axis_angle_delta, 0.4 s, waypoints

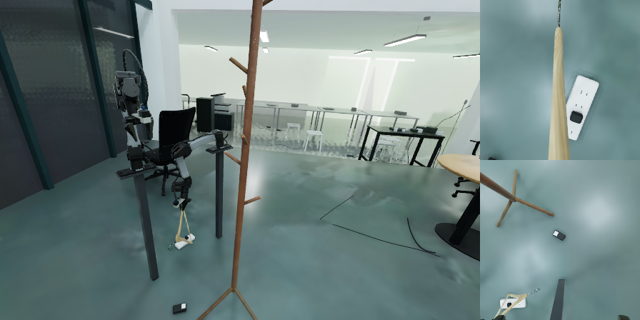R 290 -361 1157, 41 3 -91, -2 -100 -4, 61. L -63 -12 431, 12 -28 -95, -91 -41 1, 12. Camera 1148 -680 1417, -63 67 -38, 71 70 5

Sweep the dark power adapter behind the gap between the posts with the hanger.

right position: 2.8 0.0 -6.0; rotation: 0.85 0.47 -0.25 12.6; gripper: 6.0
left position: 2.8 -1.4 5.0; rotation: -0.92 -0.07 -0.38 3.0; gripper: 0.0
